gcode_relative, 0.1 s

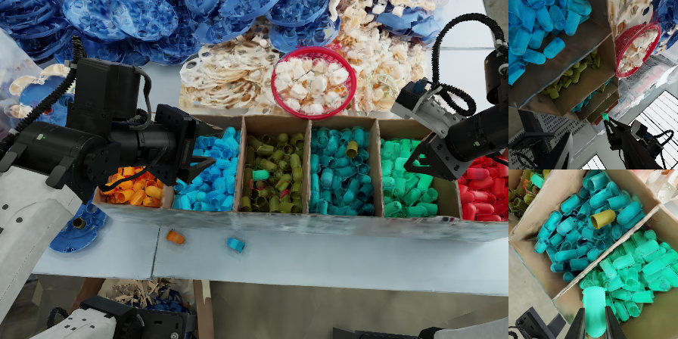R 310 -220 214, 1 40 -91, 74 -62 -26, 18. L 292 112 271, 38 -60 -70, 77 -22 60, 47. Camera 60 1 777, 36 7 -93, 9 -99 -4

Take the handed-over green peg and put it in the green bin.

T1 G91 G1 X-1.6 Y-2.2 Z-9.6 A-1.3 B0.6 C1.1 S14.3
T2 G91 G1 X-2.5 Y10.3 Z-1.8 A1.6 B0.0 C0.8 S47.5
